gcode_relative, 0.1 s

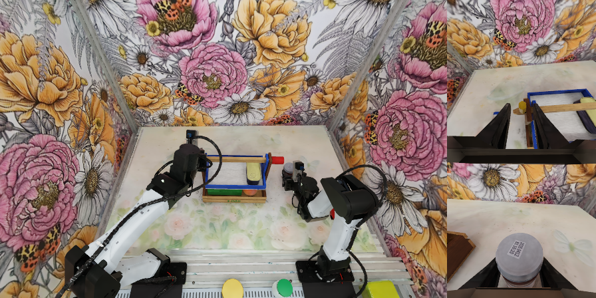R 406 -252 54, 96 10 -27, 11 -99 1, 57. L 353 165 290, 91 -10 -40, -11 -99 0, 35. Camera -126 71 889, 63 -1 -78, -1 -100 0

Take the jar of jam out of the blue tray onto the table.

T1 G91 G1 X0.0 Y0.2 Z-4.8 A0.1 B-0.2 C-0.2 S46.5
T2 G91 G1 X-0.1 Y-0.5 Z-0.1 A-0.1 B0.1 C-0.2 S33.8
